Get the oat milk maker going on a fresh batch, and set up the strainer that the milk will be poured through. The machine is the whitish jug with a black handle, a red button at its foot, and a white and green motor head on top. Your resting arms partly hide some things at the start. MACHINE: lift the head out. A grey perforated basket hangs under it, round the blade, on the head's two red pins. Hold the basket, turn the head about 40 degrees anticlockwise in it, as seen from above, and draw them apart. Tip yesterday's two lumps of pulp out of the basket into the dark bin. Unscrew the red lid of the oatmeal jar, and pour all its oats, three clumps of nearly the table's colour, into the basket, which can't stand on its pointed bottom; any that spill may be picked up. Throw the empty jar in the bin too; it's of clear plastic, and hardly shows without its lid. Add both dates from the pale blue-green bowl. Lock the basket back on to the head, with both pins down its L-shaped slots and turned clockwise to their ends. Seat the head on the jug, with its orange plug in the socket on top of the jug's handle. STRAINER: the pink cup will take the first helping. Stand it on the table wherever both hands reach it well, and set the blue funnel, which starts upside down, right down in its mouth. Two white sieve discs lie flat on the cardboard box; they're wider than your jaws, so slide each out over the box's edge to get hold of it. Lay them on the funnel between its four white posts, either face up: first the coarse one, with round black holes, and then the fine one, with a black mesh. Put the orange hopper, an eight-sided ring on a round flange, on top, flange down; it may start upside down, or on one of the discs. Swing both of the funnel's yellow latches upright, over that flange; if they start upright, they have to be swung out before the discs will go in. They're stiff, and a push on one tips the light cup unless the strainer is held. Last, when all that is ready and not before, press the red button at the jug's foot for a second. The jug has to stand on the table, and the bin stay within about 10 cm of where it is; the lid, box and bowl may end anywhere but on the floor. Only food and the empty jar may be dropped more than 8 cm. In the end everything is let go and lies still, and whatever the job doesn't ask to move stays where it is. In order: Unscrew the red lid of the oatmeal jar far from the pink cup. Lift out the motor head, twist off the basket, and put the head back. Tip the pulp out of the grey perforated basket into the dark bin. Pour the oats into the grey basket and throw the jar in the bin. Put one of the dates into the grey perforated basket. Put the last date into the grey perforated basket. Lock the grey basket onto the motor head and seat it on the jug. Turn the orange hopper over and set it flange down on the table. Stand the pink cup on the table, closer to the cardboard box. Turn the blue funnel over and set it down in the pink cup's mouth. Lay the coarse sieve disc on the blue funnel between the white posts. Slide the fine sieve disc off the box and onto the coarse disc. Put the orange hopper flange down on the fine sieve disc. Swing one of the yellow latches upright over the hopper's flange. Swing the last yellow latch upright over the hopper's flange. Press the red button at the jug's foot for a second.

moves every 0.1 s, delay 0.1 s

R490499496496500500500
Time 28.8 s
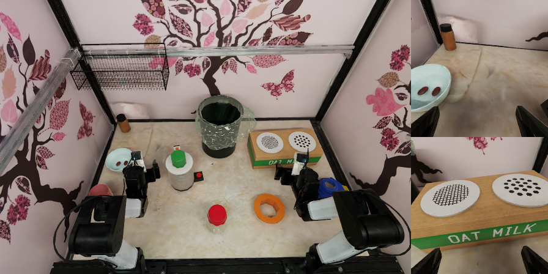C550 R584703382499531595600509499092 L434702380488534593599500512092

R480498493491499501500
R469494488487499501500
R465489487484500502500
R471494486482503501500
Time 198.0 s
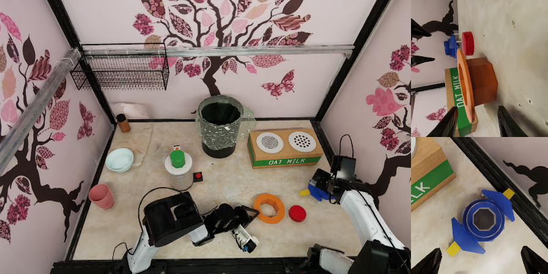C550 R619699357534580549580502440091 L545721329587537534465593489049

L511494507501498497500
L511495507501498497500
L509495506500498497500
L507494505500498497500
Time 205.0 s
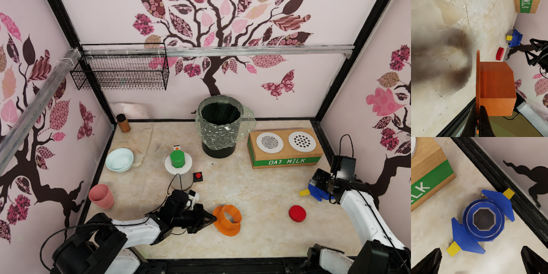C550 R619699357534580549580502440091 L505710325588545513542411518004

L481475497514514489498
L471480497513514489498
L482479497513513490498
L482481495514514490498
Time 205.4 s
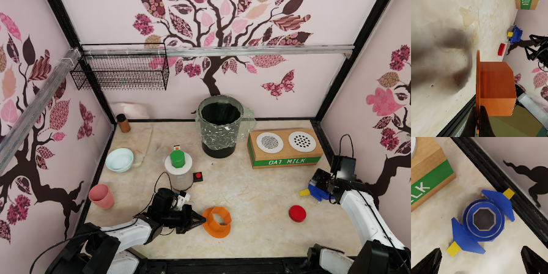C550 R619699357534580549580502440091 L495711324590543509541410517004

L478483495514514489498
L477482499514512489498
L481484500514512489498
L486484501515513489498
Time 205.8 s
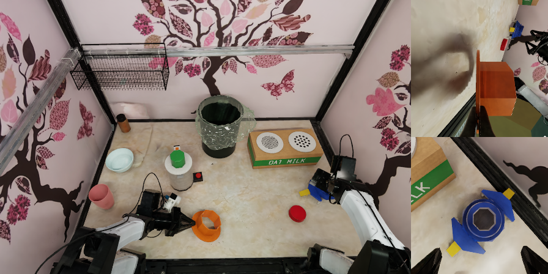C550 R619699357534580549580502440091 L485713322591540504539410517004

L492483505516510490498
L497487507516509490498
L501490508517507491498
L502490513515505491498
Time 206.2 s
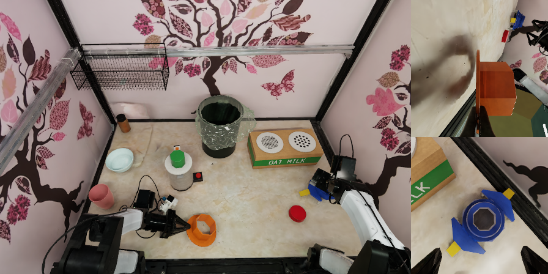C550 R619699357534580549580502440091 L481715319593538497538408514004

L503490516516503492498
L504490517516502492498
L503492518515502493498
L503495517514502493498
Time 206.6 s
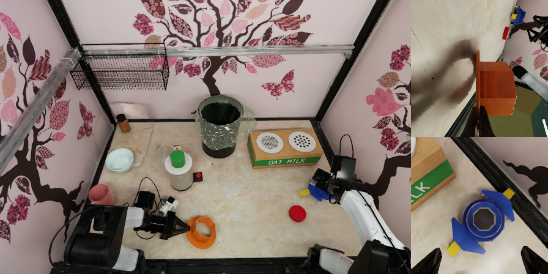C550 R619699357534580549580502440091 L481717319593536496536407511004

L502494517513501494498
L502495517514501495498
L501497516514500497498
L501498516513500497498
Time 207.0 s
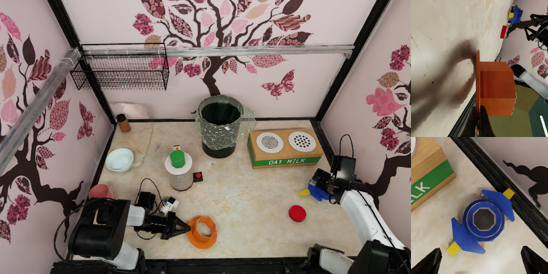C550 R619699357534580549580502440091 L482718319594532495533406510004

L501497516513500498498
L500496516511500498498
L500496516511500499498
L500496516511500499498
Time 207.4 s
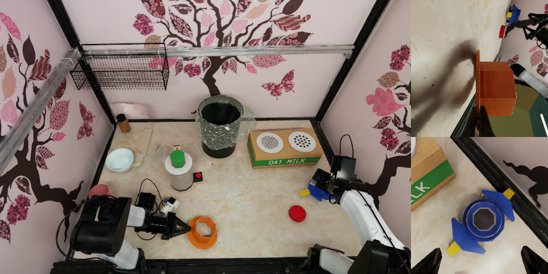C550 R619699357534580549580502440091 L482718319595531496531405509004

L500495516511500499498
L500495515511500500498
L500495514510500500498
L500496511507500499498
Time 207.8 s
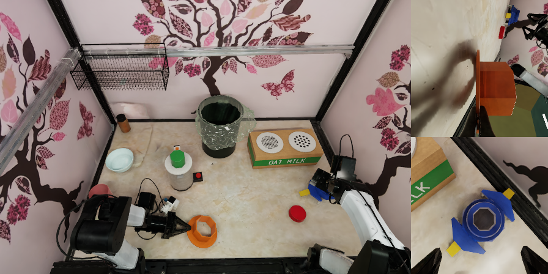C550 R619699357534580549580502440091 L482718320595531497531405506004

L500496507505500499498
L501496503
L501497499
L501497498
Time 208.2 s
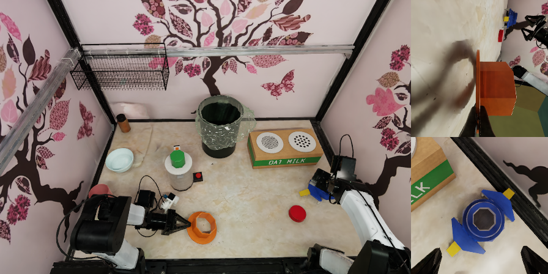C550 R619699357534580549580502440091 L482718323595532499532405500004

L501498498
L501498498
L501498498
L501498498
L501498498
L501498498
L501499498
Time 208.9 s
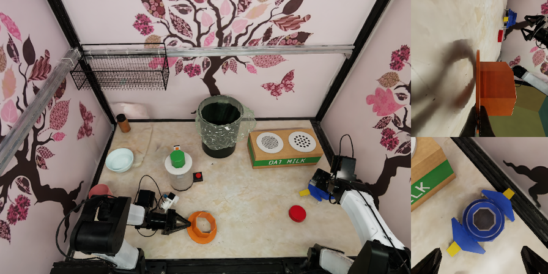C550 R619699357534580549580502440091 L482718323595532499532405500004

L501499499
hold
hold
hold
hold
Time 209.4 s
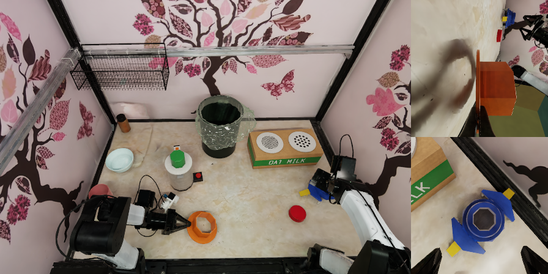C550 R619699357534580549580502440091 L482717323595531499531405499004

hold
L500502499499500500540
L500504499499500500540
L500504499499500500538
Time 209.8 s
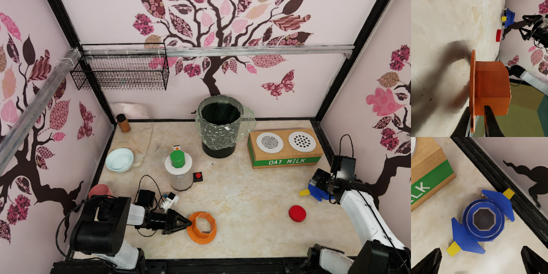C550 R619699357534580549580502440091 L482717323595530499530405500029

L499504499499500501513
L499503499499499501506
L499503499
L496503499
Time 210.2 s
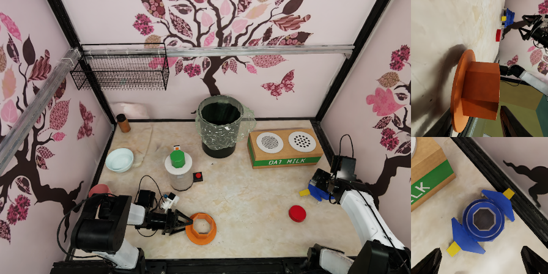C550 R619699357534580549580502440091 L482717323595530499530405500054

L492503500
L486502500
L481501501
L479498499
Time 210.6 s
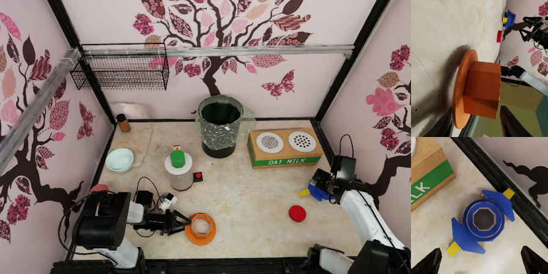C550 R619699357534580549580502440091 L479718323595530500530405501054

L479495494
L481489489500503501500
L482484487499504501500
L482478487498505503500
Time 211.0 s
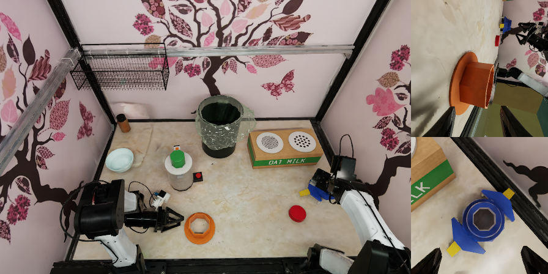C550 R619699357534580549580502440091 L473716326596529503529404499054

L481475487496505504500
L477473489495504508500
L473472490494503512500
L468475495494502517500
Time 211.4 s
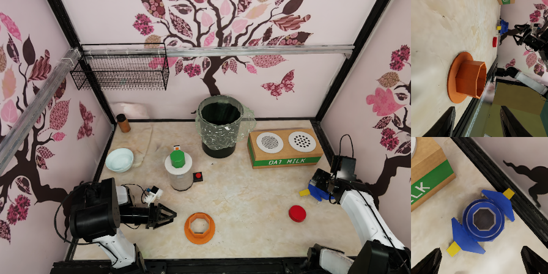C550 R619699357534580549580502440091 L466709327595532505532405497054

L464479497492502520500
L474488492491502516500
L472490492489501518500
L468491493488500520500
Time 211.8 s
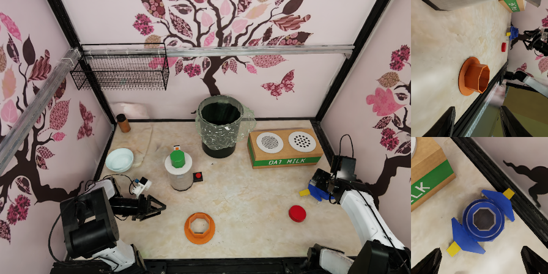C550 R619699357534580549580502440091 L456702331588547508547412496054

L470491496490499518500
L466490498491498520500
L464490495490498522500
L468491495491498519500
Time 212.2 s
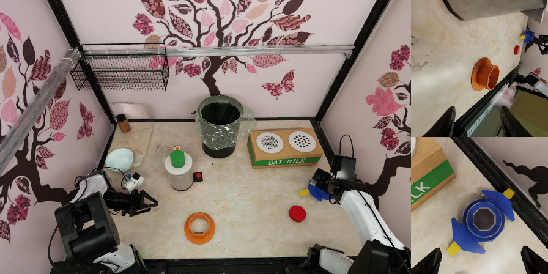C550 R619699357534580549580502440091 L448699334579561509561421500054

L465489497492497521500
L462489496491497522500
L467490495492497519500
L462489497493496521500
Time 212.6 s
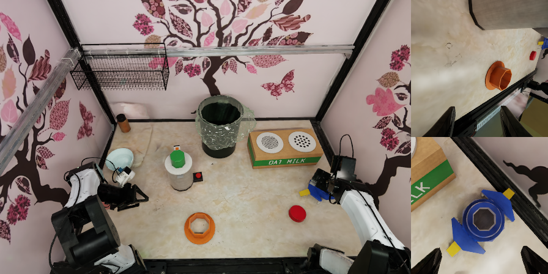C550 R619699357534580549580502440091 L438696337566575511575434504054

L460490496492496523500
L464490496493496520500
L460491498493496522500
L457493498492495523500
